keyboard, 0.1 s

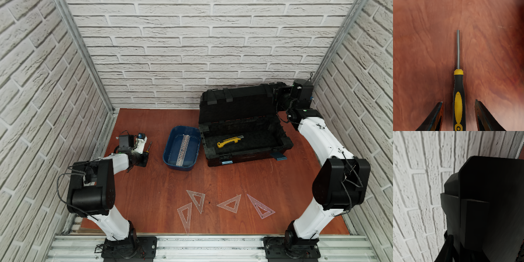R 347 566 669, -8 34 94, 5 94 -33, 17. L -268 843 504, 8 83 56, 98 4 -21, 41. Camera 878, 0 78 62, 100 0 0

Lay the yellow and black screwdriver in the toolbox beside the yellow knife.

R> x5 L> f3 x1
